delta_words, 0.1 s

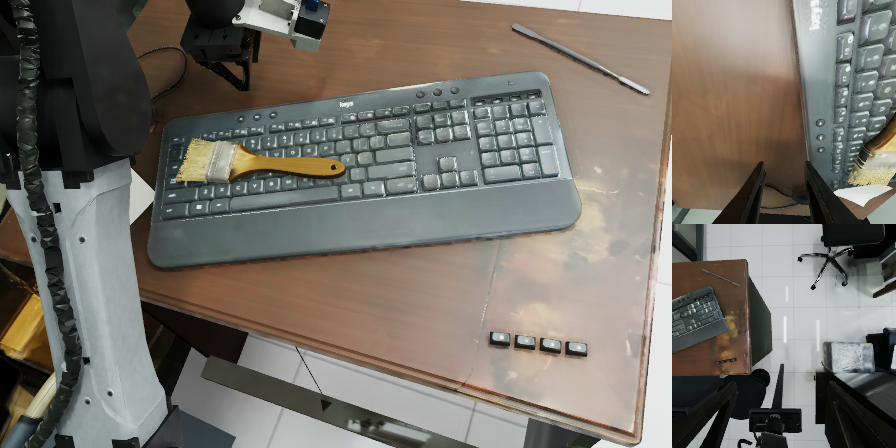R 328 251 109, 15 89 44, 94 2 -35, 93. L -193 492 487, 0 100 0, -16 0 -99, 40. Camera 550, -15 87 48, 99 17 0

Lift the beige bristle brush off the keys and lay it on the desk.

R right 0 L right 11 up 32 near 45 tipaway 0 close 1
